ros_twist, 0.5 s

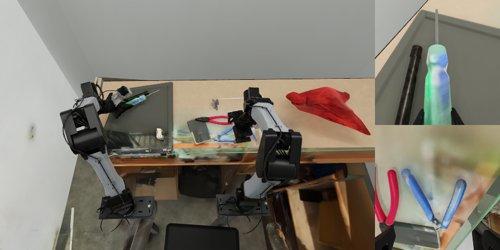R 294 -214 69, 11 22 -97, -97 -19 -15, 91. L 447 254 68, 50 -65 -57, -85 -50 -16, 25. Camera -159 13 937, 49 -3 -87, -2 -100 2

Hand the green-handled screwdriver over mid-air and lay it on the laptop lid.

right_twist: {linear: {x: 0.000, y: 0.003, z: -0.005}, angular: {x: 0.01, y: 0.01, z: 0.01}}
right_gripper: {position: 0.091}
left_twist: {linear: {x: 0.000, y: 0.000, z: -0.004}, angular: {x: 0.00, y: 0.00, z: 0.00}}
left_gripper: {position: 0.000}
